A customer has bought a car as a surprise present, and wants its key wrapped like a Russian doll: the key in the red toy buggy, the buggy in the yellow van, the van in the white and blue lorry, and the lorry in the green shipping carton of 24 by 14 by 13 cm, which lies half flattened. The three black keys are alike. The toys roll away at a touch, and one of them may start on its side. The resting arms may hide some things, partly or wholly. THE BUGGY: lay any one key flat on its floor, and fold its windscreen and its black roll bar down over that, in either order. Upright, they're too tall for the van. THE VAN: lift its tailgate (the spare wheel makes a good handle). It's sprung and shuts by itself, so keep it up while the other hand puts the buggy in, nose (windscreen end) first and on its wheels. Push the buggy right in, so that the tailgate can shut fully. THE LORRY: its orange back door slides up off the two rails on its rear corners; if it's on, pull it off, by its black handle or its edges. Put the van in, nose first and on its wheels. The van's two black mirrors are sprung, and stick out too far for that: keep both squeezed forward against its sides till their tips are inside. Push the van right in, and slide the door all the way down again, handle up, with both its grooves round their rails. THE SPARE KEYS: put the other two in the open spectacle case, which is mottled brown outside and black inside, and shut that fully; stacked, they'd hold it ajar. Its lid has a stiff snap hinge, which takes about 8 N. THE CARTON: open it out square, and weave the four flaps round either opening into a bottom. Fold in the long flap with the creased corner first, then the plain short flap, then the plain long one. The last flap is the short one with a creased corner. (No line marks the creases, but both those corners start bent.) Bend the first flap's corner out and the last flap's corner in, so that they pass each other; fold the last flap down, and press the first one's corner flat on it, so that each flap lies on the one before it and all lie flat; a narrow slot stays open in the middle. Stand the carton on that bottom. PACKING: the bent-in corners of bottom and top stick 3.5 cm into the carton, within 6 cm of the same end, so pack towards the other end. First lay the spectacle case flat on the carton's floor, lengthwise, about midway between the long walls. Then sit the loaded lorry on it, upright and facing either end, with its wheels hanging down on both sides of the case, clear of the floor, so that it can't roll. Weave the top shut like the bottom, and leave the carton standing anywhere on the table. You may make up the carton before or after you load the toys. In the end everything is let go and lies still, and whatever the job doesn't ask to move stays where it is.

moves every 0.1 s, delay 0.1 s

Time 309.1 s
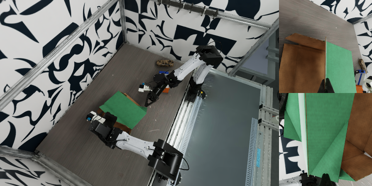C561 R515708341439538430519592534000 L459696325482550584547429552002

L499498500
L499498500
L499498500
L498498500
L499498500
R495504514503498501500 L499498500
R491509527505497502500 L499498500
R489513537507495502500 L499498500
R490516539509493502500 L499498500
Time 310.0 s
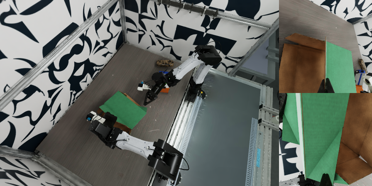C561 R513709344439539431519592535000 L459696325482550584547429552002

R492517534509490503500 L499498500
R494516528509488503500 L499498500
R491518525508488502500 L499498500
R487518523508487502500 L499498500
